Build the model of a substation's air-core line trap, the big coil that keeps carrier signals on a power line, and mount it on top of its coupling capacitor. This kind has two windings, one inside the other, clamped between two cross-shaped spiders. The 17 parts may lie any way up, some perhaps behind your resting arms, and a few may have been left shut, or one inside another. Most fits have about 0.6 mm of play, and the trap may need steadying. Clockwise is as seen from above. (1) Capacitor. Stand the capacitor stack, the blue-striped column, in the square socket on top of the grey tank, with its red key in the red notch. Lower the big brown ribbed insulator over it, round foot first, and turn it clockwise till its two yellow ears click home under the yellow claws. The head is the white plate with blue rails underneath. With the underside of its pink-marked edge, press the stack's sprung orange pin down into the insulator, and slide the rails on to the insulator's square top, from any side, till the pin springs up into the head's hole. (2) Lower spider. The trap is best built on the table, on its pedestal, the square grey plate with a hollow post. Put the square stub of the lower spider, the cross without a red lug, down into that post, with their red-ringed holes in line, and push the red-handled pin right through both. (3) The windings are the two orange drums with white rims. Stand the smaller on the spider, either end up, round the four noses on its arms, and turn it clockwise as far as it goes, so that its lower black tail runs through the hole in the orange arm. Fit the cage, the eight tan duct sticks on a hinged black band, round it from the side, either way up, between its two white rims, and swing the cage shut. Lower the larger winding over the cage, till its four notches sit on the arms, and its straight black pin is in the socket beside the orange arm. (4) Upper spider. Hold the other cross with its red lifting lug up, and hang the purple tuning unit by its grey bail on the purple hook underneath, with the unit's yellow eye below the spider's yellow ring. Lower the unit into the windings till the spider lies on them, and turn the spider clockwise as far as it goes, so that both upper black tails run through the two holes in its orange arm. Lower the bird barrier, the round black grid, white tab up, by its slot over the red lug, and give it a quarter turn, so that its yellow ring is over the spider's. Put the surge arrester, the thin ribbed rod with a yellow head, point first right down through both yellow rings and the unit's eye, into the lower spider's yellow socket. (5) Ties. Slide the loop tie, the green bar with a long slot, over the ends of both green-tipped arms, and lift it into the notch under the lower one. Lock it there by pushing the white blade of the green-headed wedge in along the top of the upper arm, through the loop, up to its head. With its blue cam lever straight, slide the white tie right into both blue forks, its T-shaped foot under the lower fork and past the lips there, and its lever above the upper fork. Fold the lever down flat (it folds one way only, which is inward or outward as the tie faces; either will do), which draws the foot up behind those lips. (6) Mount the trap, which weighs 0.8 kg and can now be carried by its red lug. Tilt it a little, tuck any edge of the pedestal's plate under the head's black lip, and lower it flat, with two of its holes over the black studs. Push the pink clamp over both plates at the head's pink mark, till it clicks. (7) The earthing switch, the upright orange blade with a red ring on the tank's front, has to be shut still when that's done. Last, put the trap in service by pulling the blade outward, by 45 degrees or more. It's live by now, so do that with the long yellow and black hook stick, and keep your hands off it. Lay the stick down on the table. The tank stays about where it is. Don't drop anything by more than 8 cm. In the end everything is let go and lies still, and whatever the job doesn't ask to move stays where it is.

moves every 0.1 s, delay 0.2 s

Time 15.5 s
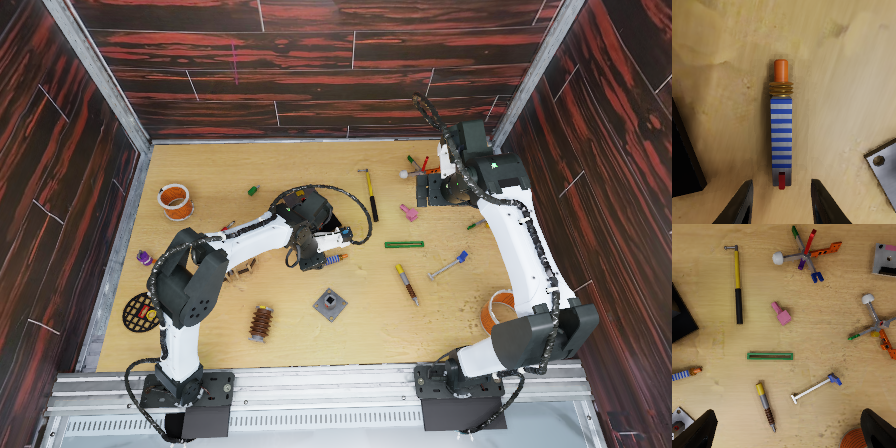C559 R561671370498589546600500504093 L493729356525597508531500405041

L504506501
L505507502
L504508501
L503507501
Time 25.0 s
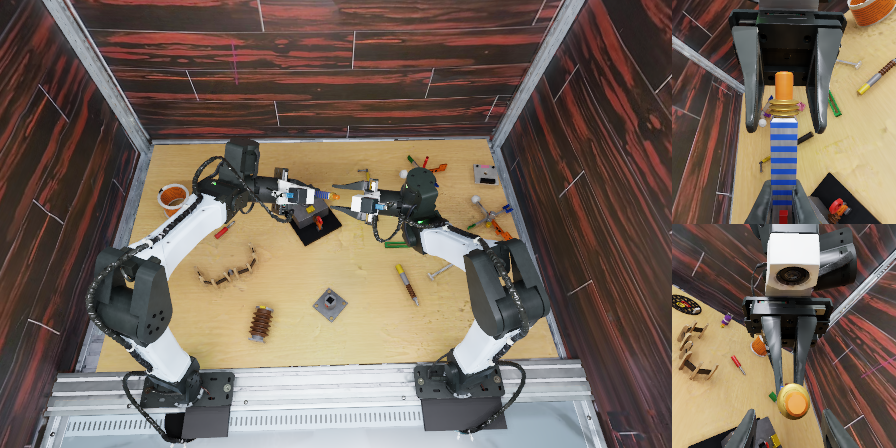C559 R501673371401501513510437577042 L493677375590538519491562422015

R494500502
R494500502
R494500502
R494501502
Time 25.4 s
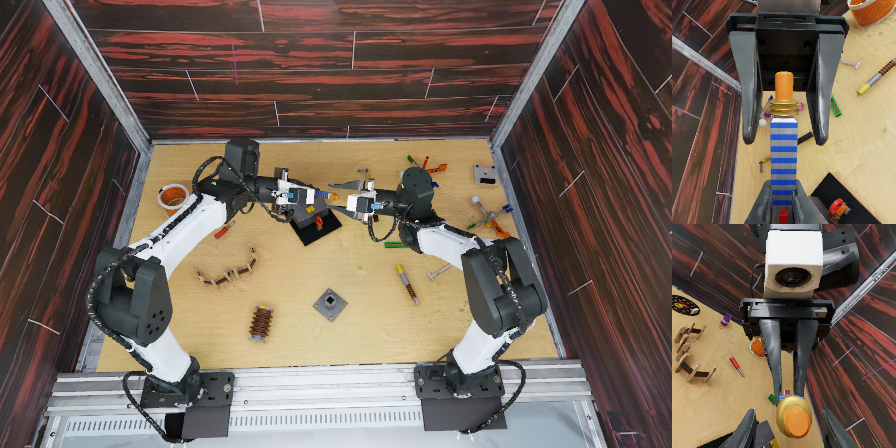C559 R499673371401501513510437577042 L493677375590538519491562422015

R494501503
R494501502
R497500502
hold
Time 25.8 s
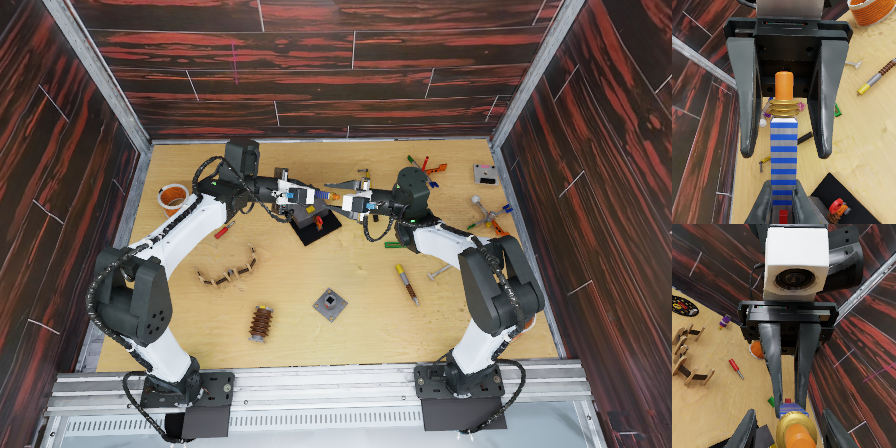C559 R496673371401501513510437577042 L493677375590538519491562422015

hold
hold
hold
hold
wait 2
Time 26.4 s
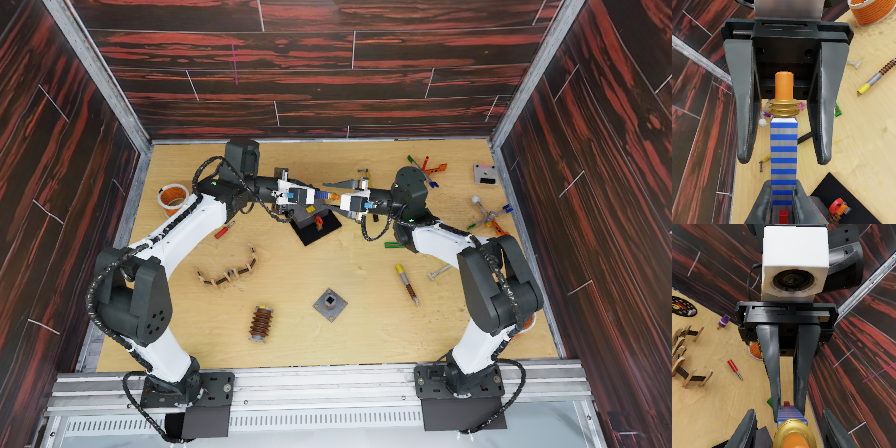C559 R496673371401500513510437577042 L493677375590538519491562422015

hold
hold
hold
hold
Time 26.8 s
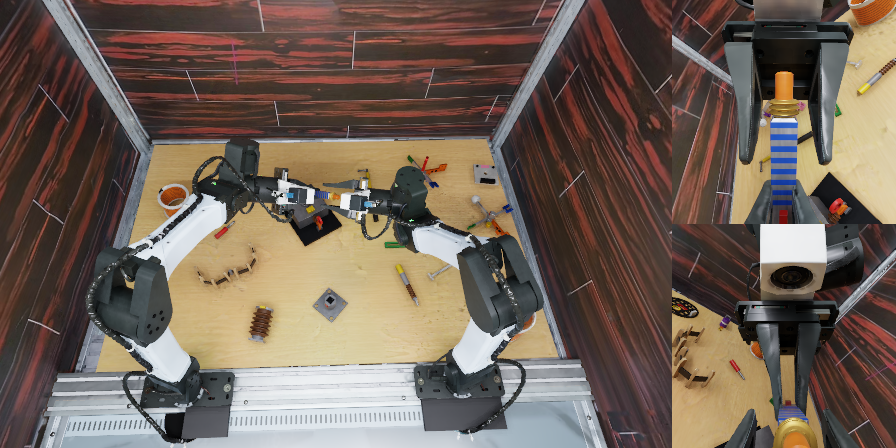C559 R496674371401501513510439579042 L493677375590538520491562422015

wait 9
R500500500501500500460
R500500500501500500460
R500500500501500500481
R500501498500499500485
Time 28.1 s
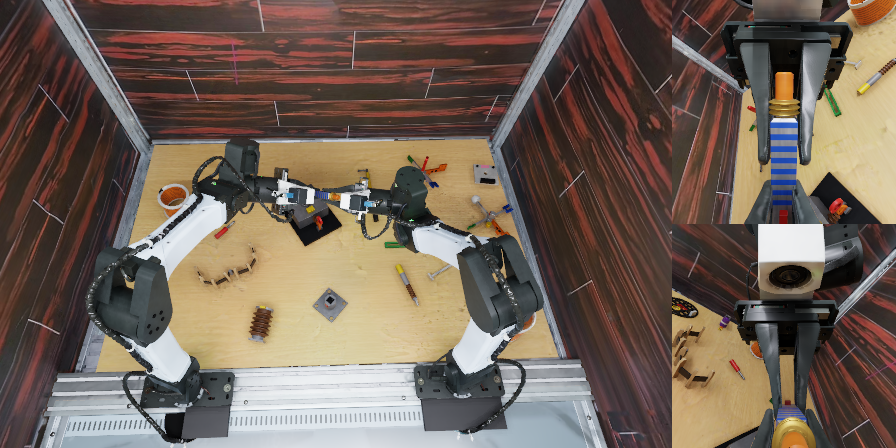C559 R496674372401501514510439579018 L493678375590538519491562422015

R500500498501499500485
R500500498501499500485
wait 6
L500500500
L500501499499500501490
L500501499499500501514
L500501499500500500513
L499501500499500501511
hold
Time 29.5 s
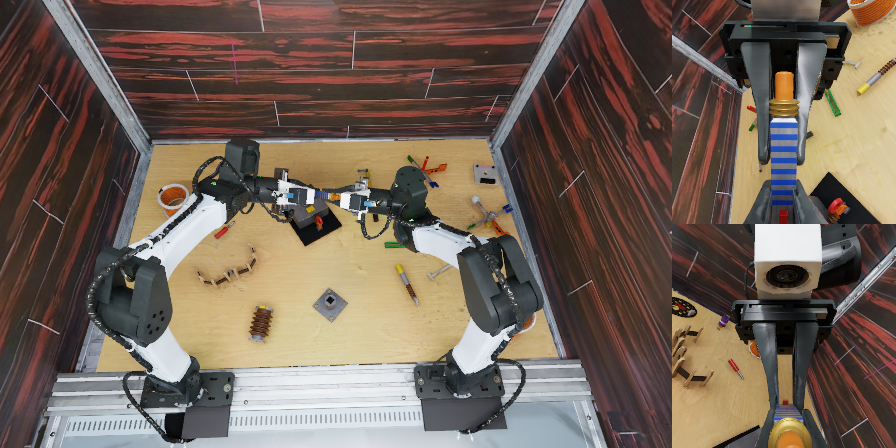C559 R496673372401501514511439578016 L493678375590538519491562422021

L499502499
L499502499
L495500498
L491498497
L485495496
L480492494
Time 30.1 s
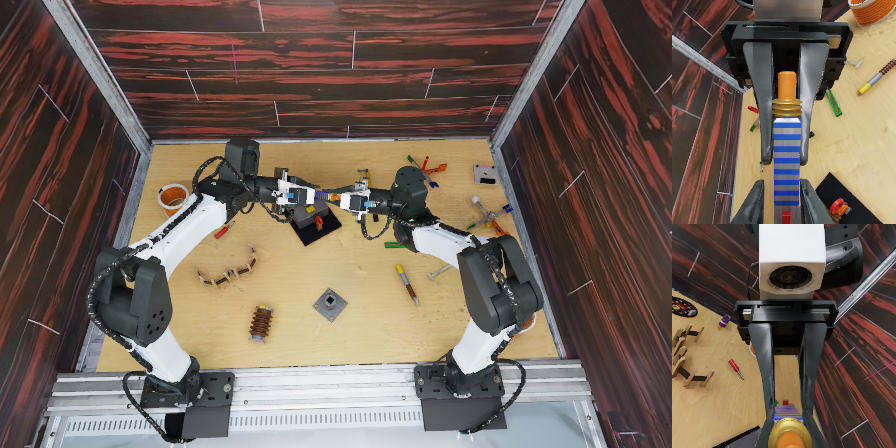C559 R496673372401501514510438578016 L493677375590538520491562422026

L483490493
L486487490
L489487489500503499500
L489487489500503499500
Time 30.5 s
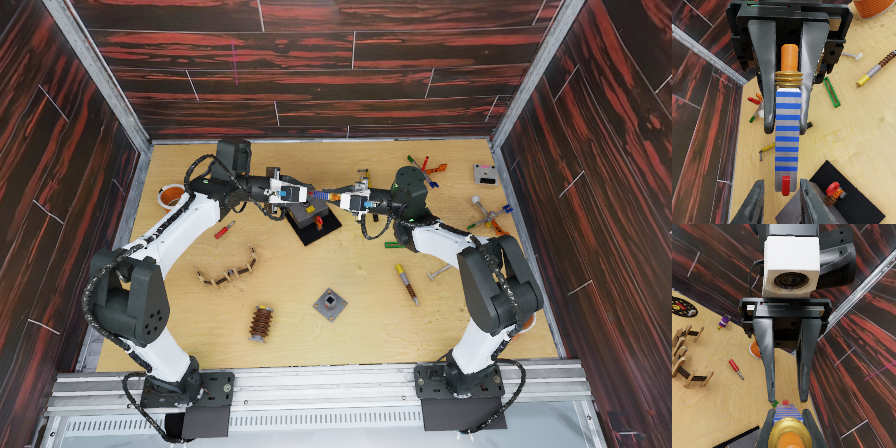C559 R496673372401501514510438578016 L488678376589540521492561421026

L489488490500503499500
L489488490500503499500
L490488490500503499500
L490488490500503499500
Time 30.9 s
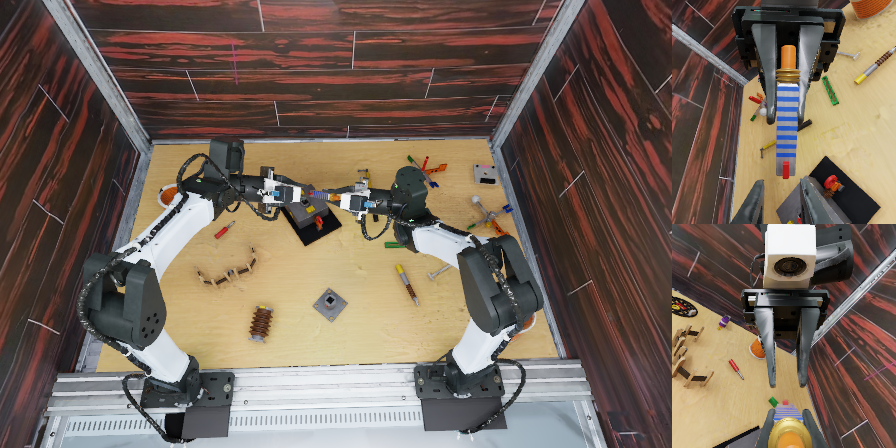C559 R496674372401501514510438578016 L485676375589540521491561421026

L493488491500503499500
L496488491500503498500
L498488492500503498500
L498488492
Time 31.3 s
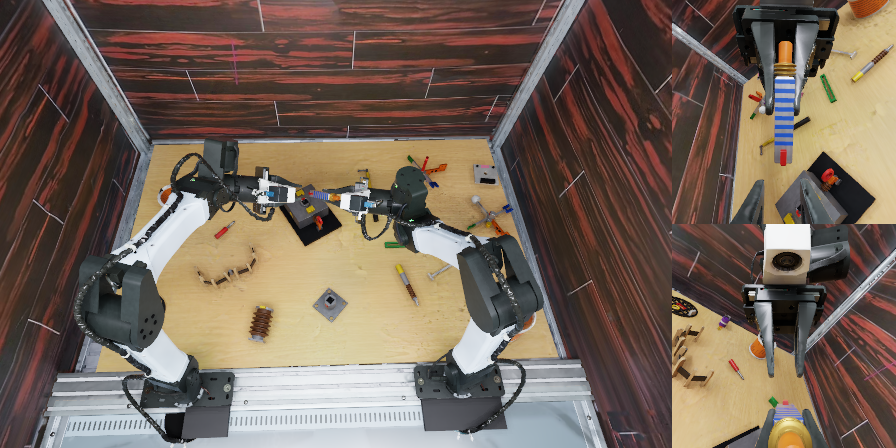C559 R496674372401501514510438578016 L483676375589540521491561421026

L498489493
L498489493
L498489493
L498489493
L498489493
L499490494
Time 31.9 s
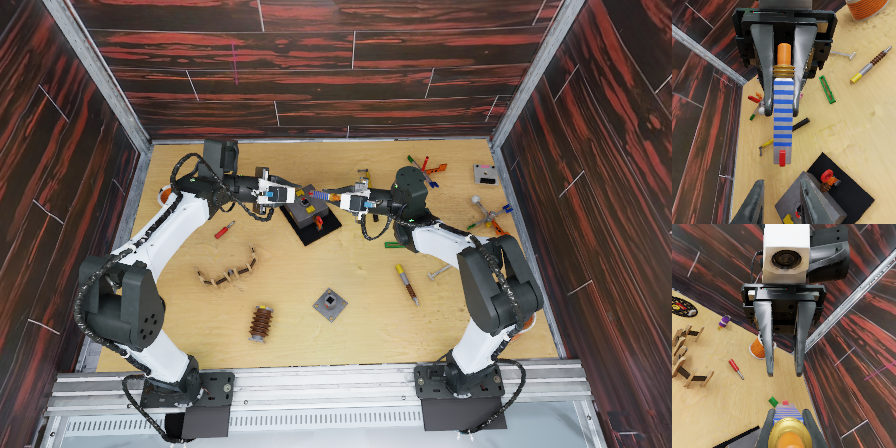C559 R496674372401501514510438578016 L483676374589540520491561421026

L499492496
L500496498
L500497499
L500497499
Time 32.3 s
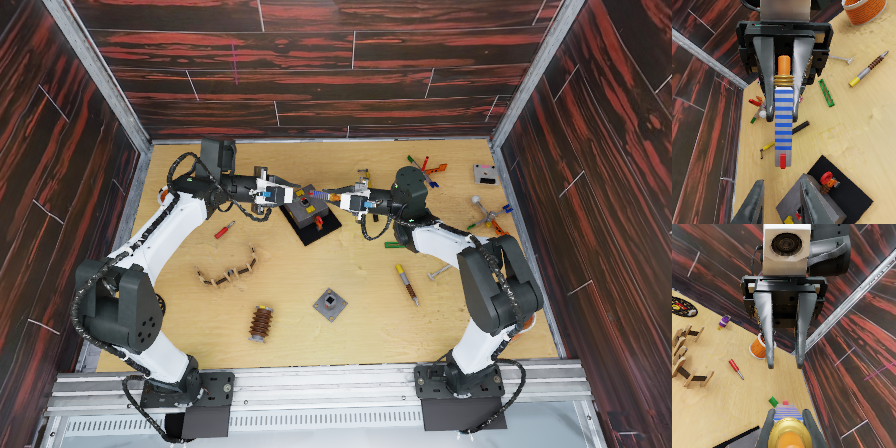C559 R496674372401501514510438578016 L483674373590539520491561421026

L500497499
L500497499
L500497499
L500497499
L500497499
L500498499
hold
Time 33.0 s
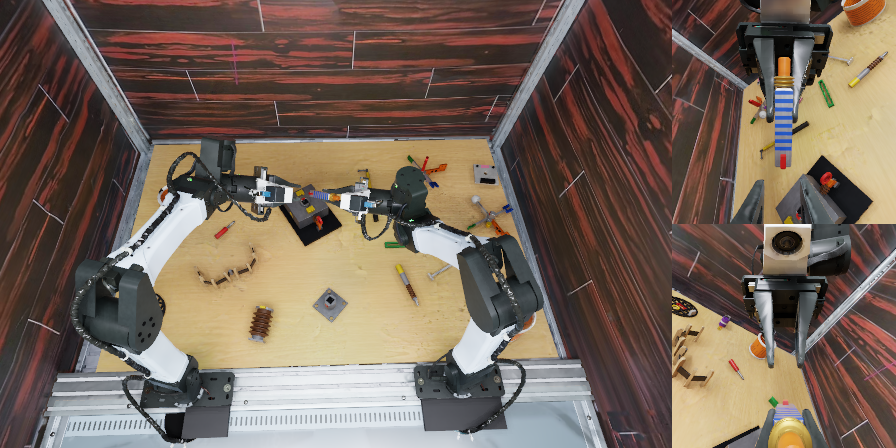C559 R496674372401501514510438578016 L483674373590539519490561421026

hold
hold
R496497506496502499490 L493497501497496501500
R493495512492504499490 L487494502494493502500
R489495521486508498490 L478494502490487504500
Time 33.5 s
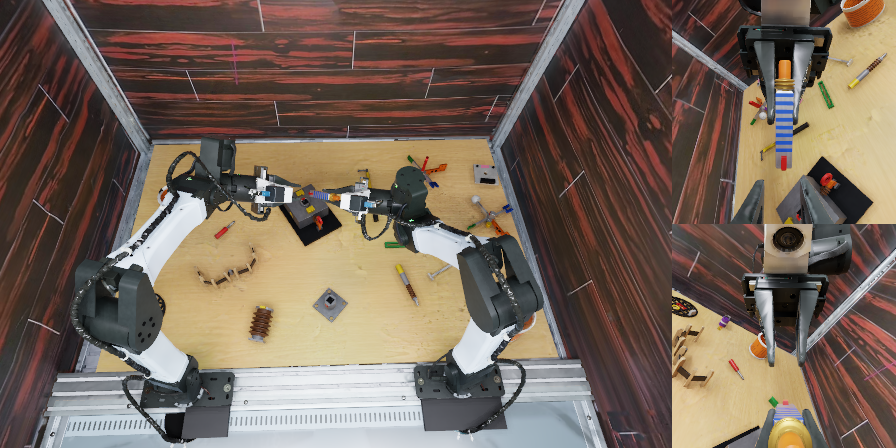C559 R496674372401501514510438578016 L483673373590539519490561421026

R485495530481511498490 L473496503486483505500
R483503535477514497490 L469503502483479507500
R484512537474516496490 L468508503480477507500
R485520537472518495490 L467512502479476507500
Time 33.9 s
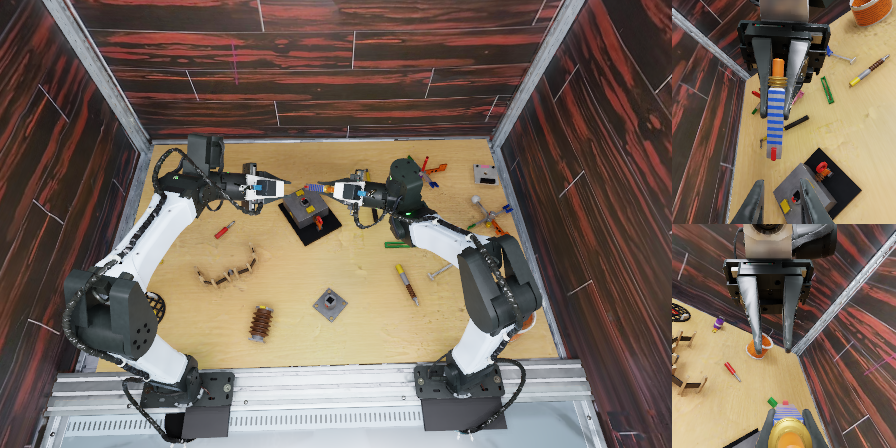C559 R492670376402503518514445582016 L477670373588541525497555417026

R487521535472519494490 L466513501479475507500
R488520534473519494490 L465514499479474507500
R489520532474519494490 L465516497479474507500
R490522530475520494490 L464518496479473506500
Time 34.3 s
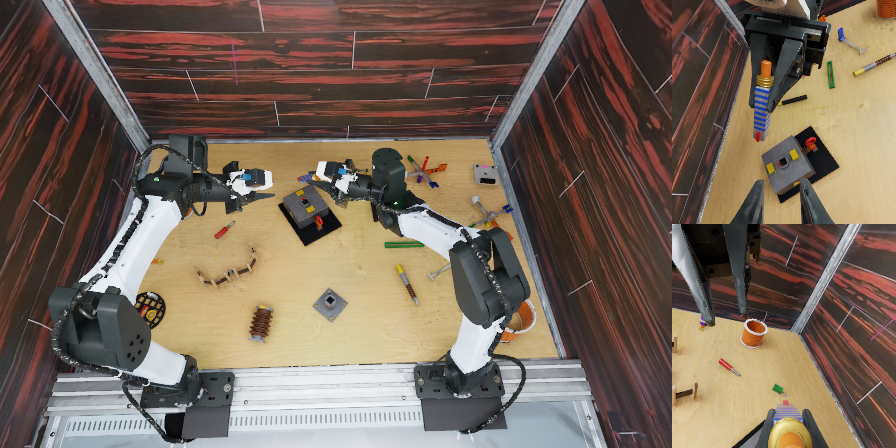C559 R487674385406513530524464590016 L467670372580550534513542410026

R491525527475520494490 L464521494479473506500
R493526524476520493490 L463523492478473505500
R494525523477521493490 L463524491478473505500
R496524521479521492490 L462525489478472505500
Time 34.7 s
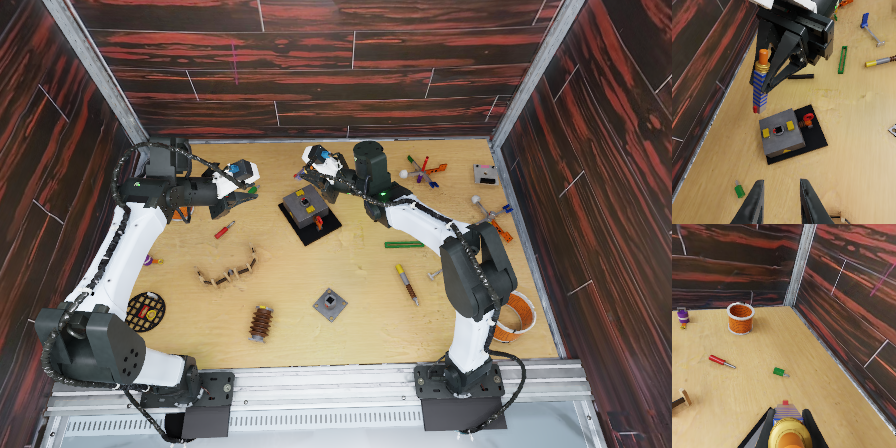C559 R483680392413527541538483591016 L458669371569558543532528410026

R497525519480522492490 L462525488479472505500
R499526516481522491490 L463525485480472505500
R501527515481523491490 L462524485480472505500
R504527512482523490490 L462525483481471505500
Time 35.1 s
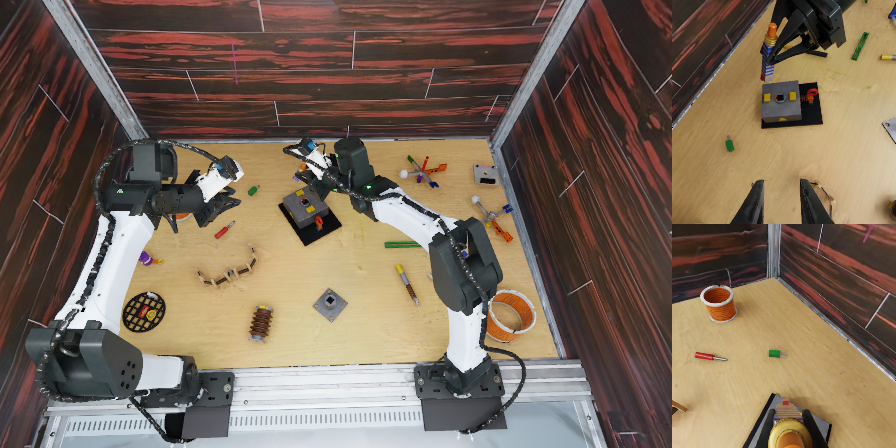C559 R480686397424543550553496585016 L448671367557566548553515416026

R505527510484524489490 L462524482481471505500
R507527507486524489490 L462524480482471504500
R508527505487523488490 L462523479482470504500
R510527504489521489490 L463524478482470504500
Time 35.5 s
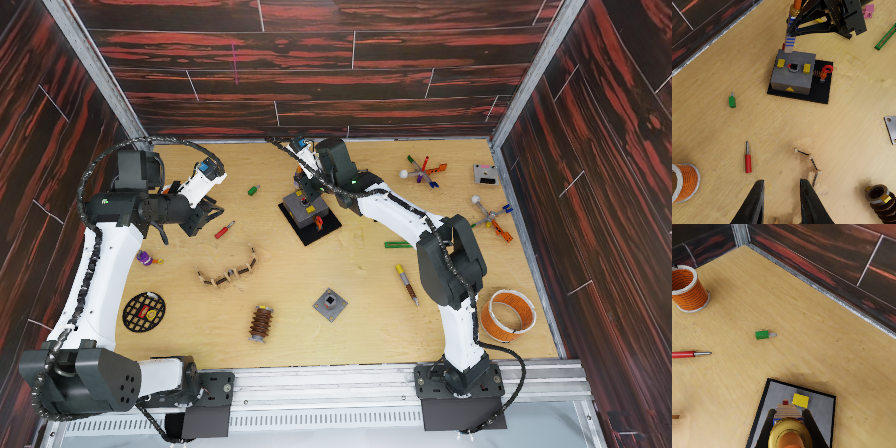C559 R479694400440558555569503572016 L438673362544574551572505430026

R511526504492519490490 L463523476483470505500
R510525503495514493490 L463523475483470505500
R507524503498509496490 L463522474484470505500
R504520504500506498490 L463522472484469505500
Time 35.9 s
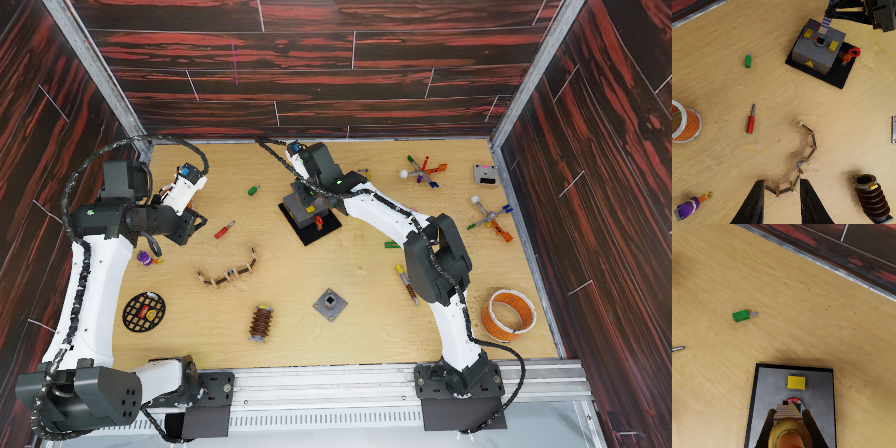C559 R480703400456569557581502559016 L429675356530581551587499451026

R503520504500504499490 L464521471485470505500
R500513505 L473519478487477505500
R499507505 L475518480488479505500
R498502506502502500490 L477518481489480504500
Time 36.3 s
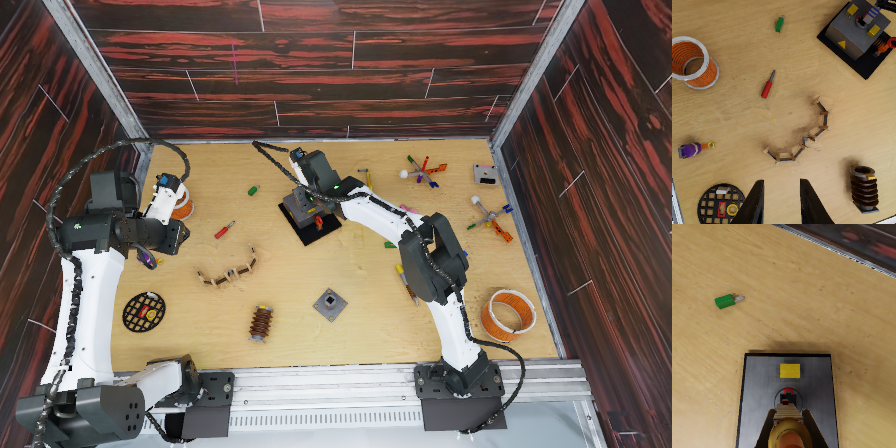C559 R482709399461572557583501555016 L421677348516586548597496475026

R499501505503502500490 L476517481490480504500
R499501505 L480515484491484504500
R499501505 L483515486492487504500
R499500504 L484515487492488504500
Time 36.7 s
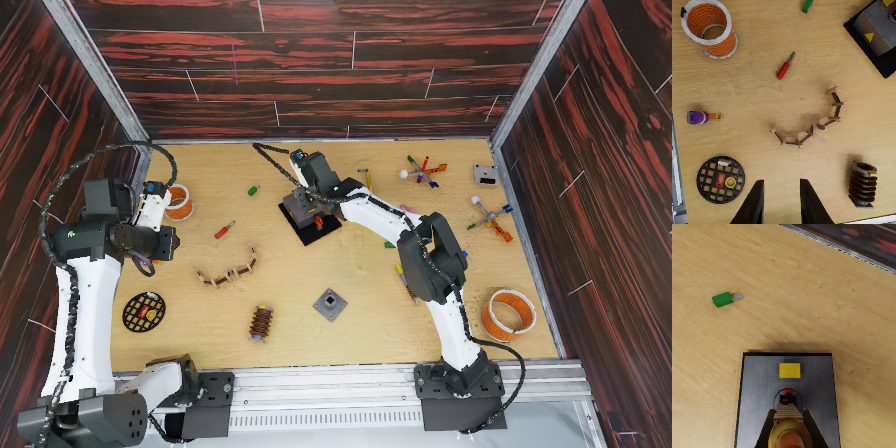C559 R482710400462572557584501555016 L416678343508589545599496490026

R498500504 L484514487492488504500
R498501504 L485513488492488505500
R498501504 L487513490493490504500
R498501504 L486512490493490504500
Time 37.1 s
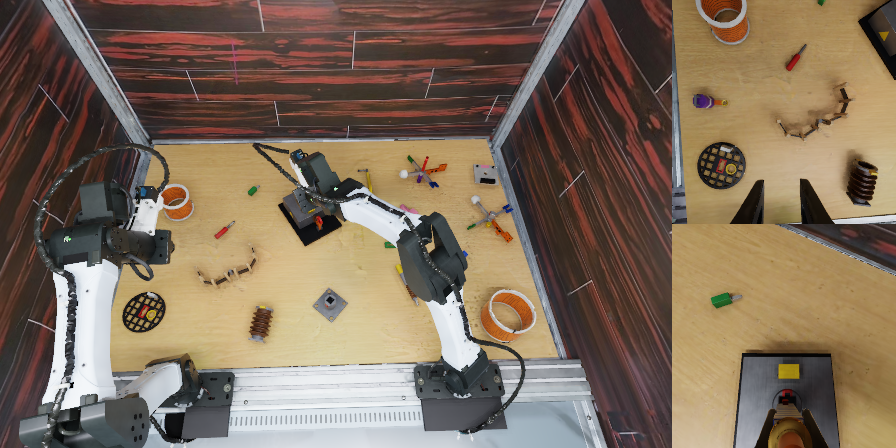C559 R482710400462572558584501555016 L414678340504590543600496499026

R498501504 L486511489494490504500
R498501504 L487511490494491504500
R498501503 L489511493494493504500
R499500502 L490512495494495504500
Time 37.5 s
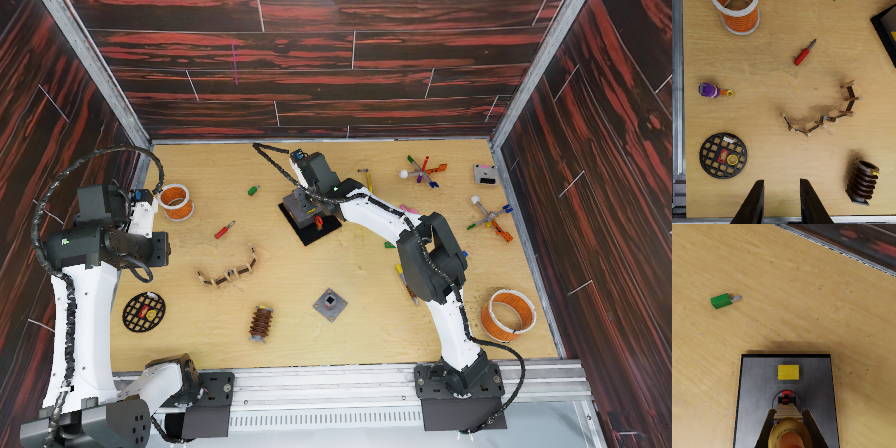C559 R482710400462572558584501554016 L413678338501591542600496505026

R499499502 L491513496494495504500
R500498502 L491512497495496504500
R500498502 L491512497495496504500
R500498501 L491512497495496504500
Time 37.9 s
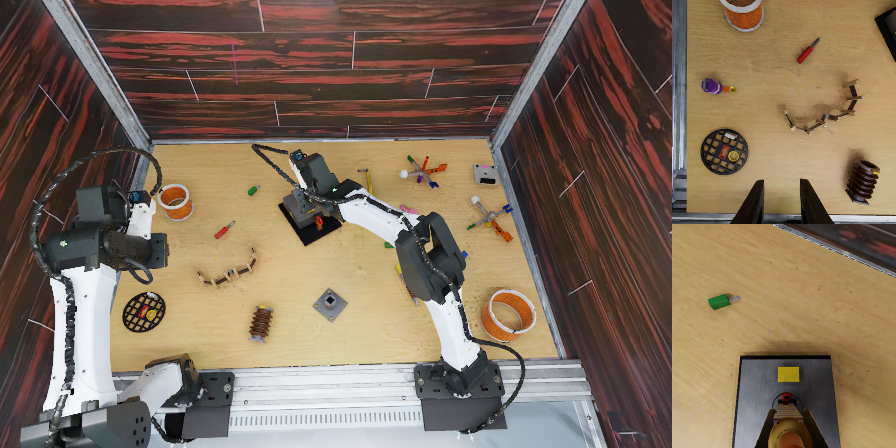C559 R482711400462572559584500554016 L412678338500591541600497507026

R500498501 L491512497495496504500
R500498501 L491512497495496504500
R500498501 L492512497495496504500
R500498501 L492512497495496504500
R500498501 L493510498495497503500
R500498501 L494509499496498503500
R500498501 L495508499496498502500
